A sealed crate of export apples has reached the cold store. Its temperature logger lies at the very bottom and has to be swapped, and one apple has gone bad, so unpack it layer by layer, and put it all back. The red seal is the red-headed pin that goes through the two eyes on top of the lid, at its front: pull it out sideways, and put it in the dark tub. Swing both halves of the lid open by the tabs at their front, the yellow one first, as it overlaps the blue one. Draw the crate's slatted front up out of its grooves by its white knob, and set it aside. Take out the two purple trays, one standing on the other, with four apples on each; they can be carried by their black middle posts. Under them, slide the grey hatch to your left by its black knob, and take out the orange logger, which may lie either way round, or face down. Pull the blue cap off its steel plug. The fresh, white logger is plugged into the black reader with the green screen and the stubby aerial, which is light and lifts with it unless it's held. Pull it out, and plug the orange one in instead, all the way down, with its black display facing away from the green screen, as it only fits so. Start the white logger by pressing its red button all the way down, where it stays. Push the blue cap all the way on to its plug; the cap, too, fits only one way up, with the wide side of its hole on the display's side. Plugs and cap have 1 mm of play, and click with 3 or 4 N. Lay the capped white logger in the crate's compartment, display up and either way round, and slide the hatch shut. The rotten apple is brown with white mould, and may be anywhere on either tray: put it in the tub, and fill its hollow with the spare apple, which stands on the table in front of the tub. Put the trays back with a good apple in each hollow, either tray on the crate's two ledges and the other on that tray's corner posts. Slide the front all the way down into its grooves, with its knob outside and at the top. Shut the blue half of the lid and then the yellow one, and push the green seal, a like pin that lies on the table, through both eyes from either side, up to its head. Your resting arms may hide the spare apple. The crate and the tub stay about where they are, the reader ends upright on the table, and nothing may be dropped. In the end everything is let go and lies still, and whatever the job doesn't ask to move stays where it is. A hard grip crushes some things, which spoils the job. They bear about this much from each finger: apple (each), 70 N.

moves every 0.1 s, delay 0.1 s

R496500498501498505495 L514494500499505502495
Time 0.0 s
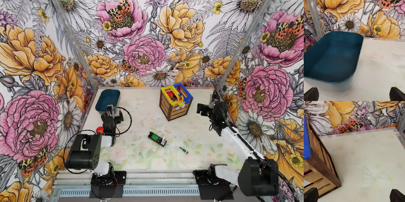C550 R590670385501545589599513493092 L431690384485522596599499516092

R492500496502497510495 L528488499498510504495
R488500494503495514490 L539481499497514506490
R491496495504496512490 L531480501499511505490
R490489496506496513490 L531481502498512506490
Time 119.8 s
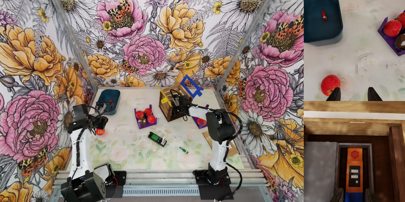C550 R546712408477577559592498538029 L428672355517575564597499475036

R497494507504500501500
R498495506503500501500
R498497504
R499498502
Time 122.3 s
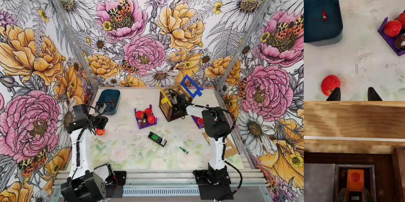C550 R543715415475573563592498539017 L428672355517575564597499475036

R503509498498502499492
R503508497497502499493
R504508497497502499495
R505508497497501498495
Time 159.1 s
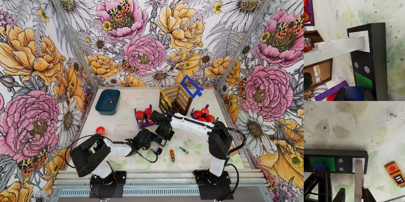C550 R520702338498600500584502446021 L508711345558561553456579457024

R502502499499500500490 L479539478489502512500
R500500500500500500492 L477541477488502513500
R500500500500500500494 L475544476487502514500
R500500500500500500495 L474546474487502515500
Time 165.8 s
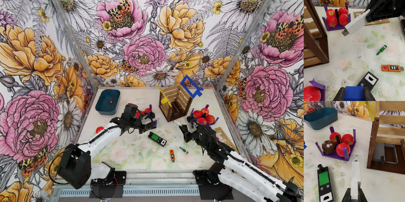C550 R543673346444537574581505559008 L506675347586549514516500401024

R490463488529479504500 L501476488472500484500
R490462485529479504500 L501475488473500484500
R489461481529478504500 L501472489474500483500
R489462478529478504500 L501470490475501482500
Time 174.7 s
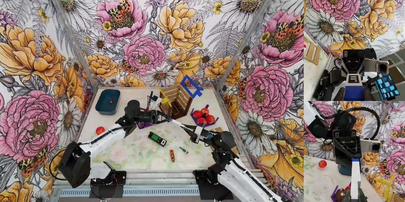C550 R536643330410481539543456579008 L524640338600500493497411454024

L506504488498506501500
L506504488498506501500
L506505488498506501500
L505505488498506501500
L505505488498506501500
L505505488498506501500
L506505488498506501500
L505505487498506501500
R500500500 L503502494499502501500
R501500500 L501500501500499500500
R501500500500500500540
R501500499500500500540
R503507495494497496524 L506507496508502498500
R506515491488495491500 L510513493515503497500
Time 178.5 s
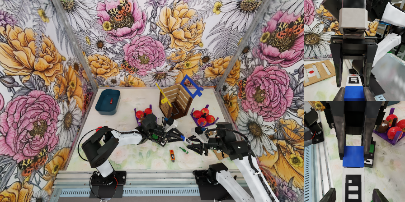C550 R548669318417550522534514593048 L541662322594499466467483407024

R500495495 L498505498
R499496496 L498506499
R499497497 L498505499
R499498497 L498504499
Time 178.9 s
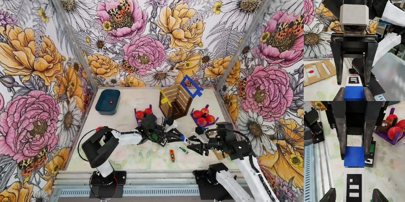C550 R548668318417551522533514593048 L541662322594499466467483407024

R499498498 L499502500
R499498498
R499498499
hold
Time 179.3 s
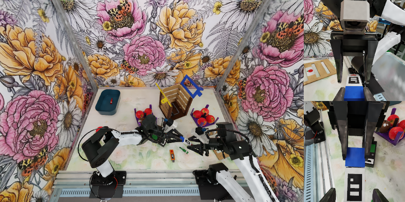C550 R548668317416551521532514594048 L541663321594500466466483407024

hold
hold
R500499500500500500495
R500500501500500500495
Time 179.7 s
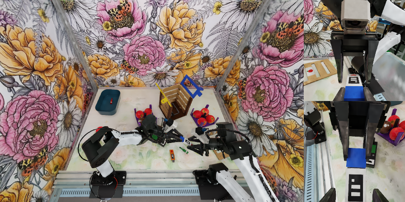C550 R548668317416550521532514594047 L541663321594500466466483407024

R500500501500501500490
R500500500500501500490
R500500500500500500490
R500501501500500500490
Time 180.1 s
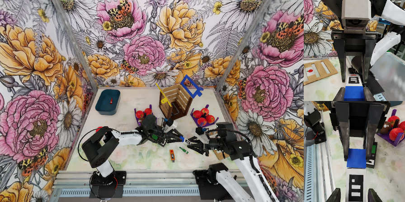C550 R548668317416550521532514594034 L541663321594500466466483407024

R500501501500500500490
R500501501499501500490
R500501501499500500490
R500501501500500500490
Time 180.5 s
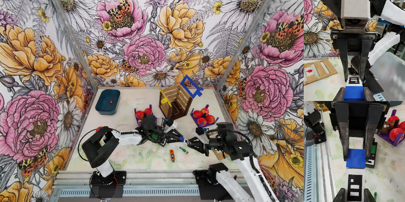C550 R548668317416550521532514594024 L541663321594500465466483408024

R500501501500500500495
R500501501500500500495
R500501501500500500495
R500501501500500500505
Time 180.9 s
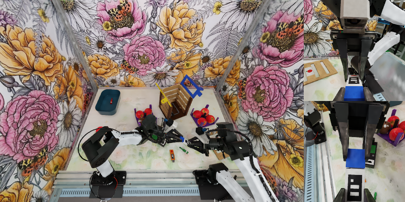C550 R548668317416550521532514594023 L541663321594500465466483408024

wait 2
L500500500500500500514
L500500500500500500513
L500500500500500500509
hold
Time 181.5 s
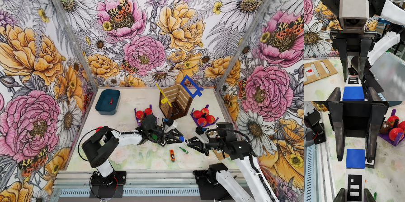C550 R548668317416550521532514594024 L541663321594500465466483408036

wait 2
L486502504499498501500
L472505509498495503500
R501504514500502500500 L475506506497492505506
R503507528499504500500 L485500502498489505506
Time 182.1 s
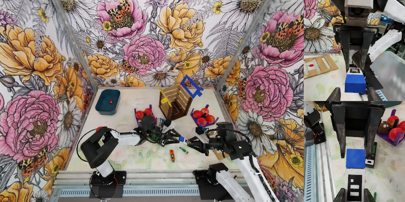C550 R548668318416550522532514594024 L537666323595502469470479407037

R504510541499505500500 L497501496498488506500
R503506531500503500500 L500504497498490506500
R501505531503504499500 L501509498496488508500
R501505533505506498500 L501511500495484510500
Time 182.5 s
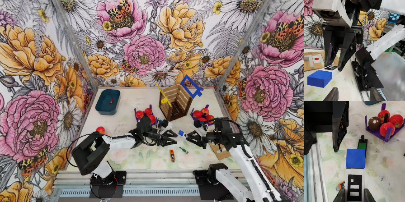C550 R549672329418552524538519590024 L534667322597507479481474405041

R501504531505507497500 L500510498496485509500
R501509532504512493500 L500511499495483510500
R500513533503516489500 L500514501494479512500
R498517533503519485500 L500517500492477514500
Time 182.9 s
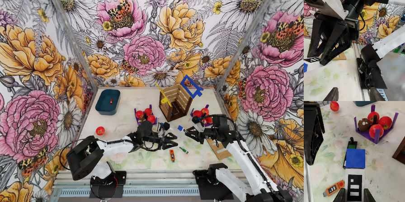C550 R549675337422555531545514588024 L535670320599515492497470405041

R500515536505523483500 L498518500491475515500
R503516539505525483500 L497519504491473515500
R506517541505527483500 L496521505491472516500
R511518545504528484500 L495521506491472516500
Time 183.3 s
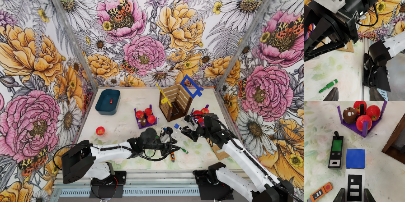C550 R546681343436565541557504582024 L537675316596527507517464408041

R513519548503528485500 L495518507491472515500
R517517551502527489500 L496510508493473513500
R518513552502526492500 L497504508494474511500
R514502547503521496500 L497503509495477509500
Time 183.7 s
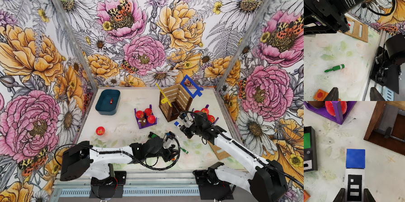C550 R550694355460578548574497567024 L536682314585545526545462419041

R514498548503519498500 L496507508495479509500
R515499550502519499500 L495509507495480509500
R516504551500519500500 L497508504495480509500
R514507550499517500500 L497507503495480510500
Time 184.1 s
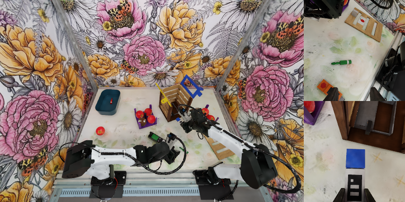C550 R553698365469581551583497556024 L536686314576554536560463429041

R512507550500516500500 L497507503495479510500
R509503545501514500500 L495506503496481509500
R501500545503510500500 L493510502495479511500
R495497545504507500500 L493512501495477513500
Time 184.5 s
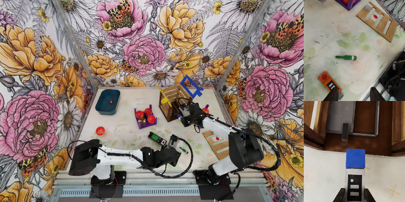C550 R557705378477584549590499544024 L537690313563564544575466443041

R489497550504505500500 L493513500494475514500
R486497551504505499500 L491514500494474515500
R490496538504504499500 L487510502496479512500
R490497536503503498500 L485509502497481512500
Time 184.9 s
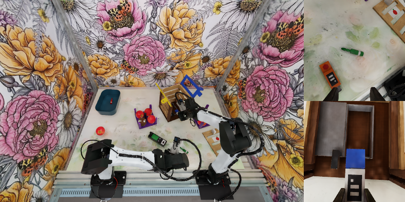C550 R553707391477584550591500542024 L540694311545574549588472462041

R489499538502503498500 L484509501497481512500
R488500540501503498500 L488507500498483511500
R488509537500502497500 L488509499498482512500
R488515531499502497500 L486509499498482513500
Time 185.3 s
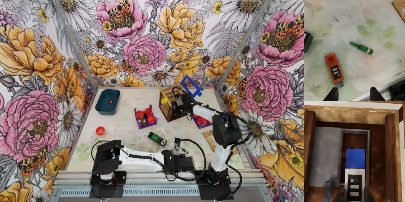C550 R550707401477583551591499542023 L539697310533580551594477475041

R488517529499502497500 L487507500498483513500
R492512519499502497500 L486509498497481515500
R496504510500502497500 L484510497496479517500
R499497505501502498500 L484513499497483515500
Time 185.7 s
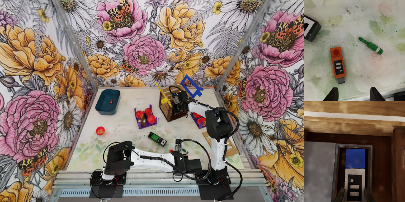C550 R547713409478584549591499542023 L540701309517585550599485492041

R499495505501502498500 L480514501498488513500
R498495505501502498500 L477512503499492511500
R498496505502502498500 L483508504500494508500
R499497504501502499500 L487507504500495507500
